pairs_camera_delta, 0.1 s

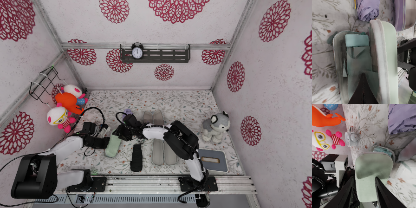R -245 195 840, -81 31 50, 57 59 57, 47. L -280 258 851, 55 34 76, 84 -20 -51, 0. Camera 862, 0 -65 -76

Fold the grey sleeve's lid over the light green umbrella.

R: position x=-6 y=-3 z=+0 rotation rx=+0.8 ry=-1.3 rz=+0.5 grip=-7 | L: position x=-14 y=+1 z=-12 rotation rx=-3.0 ry=-3.7 rz=+3.1
